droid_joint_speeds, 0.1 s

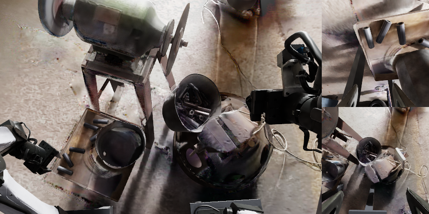R joints -13 76 99 -84 -7 -11, 274 -275 600, 51 1 -86, 1 -100 -1, 92. L joints 34 128 55 -33 6 -19, 217 361 163, -15 -23 -96, 81 -59 1, 49. Camera 96 -9 1099, 33 -4 -94, -6 -100 2

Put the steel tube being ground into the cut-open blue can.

[0.00, 0.00, 0.00, 0.00, 0.00, 0.00, 0.00, 0.19, 0.74, 0.36, 0.19, 0.06, -0.14, 0.48]
